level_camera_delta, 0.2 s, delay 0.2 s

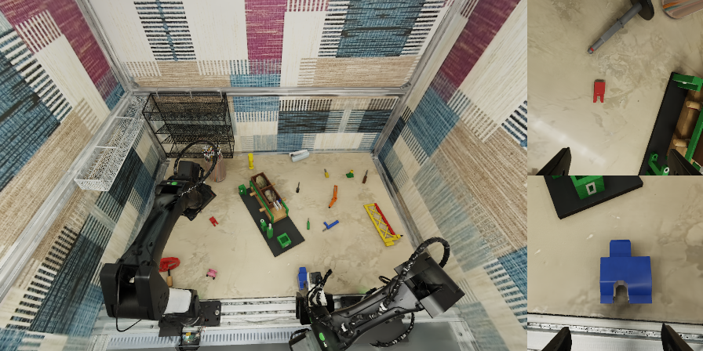R 145 815 149, -9 74 67, 100 4 9, 69. L -227 701 428, 3 92 39, 68 -30 67, 75. Camera 889, 0 78 63, 100 0 0

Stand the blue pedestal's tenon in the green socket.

R508500507506499493501 L500500500500500500499
